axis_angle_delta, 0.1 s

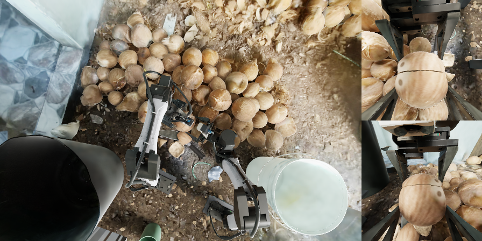R 332 157 235, 7 98 -19, 100 -7 -2, 82. L 337 223 257, -5 -49 -87, -99 12 -1, 83. Camera 257 184 1045, 9 4 -100, 44 -90 0

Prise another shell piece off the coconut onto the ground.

right position: 0.0 0.0 0.0; gripper: 6.9
left position: 0.2 0.1 -0.1; rotation: 0.35 -0.89 0.30 0.2; gripper: 6.7
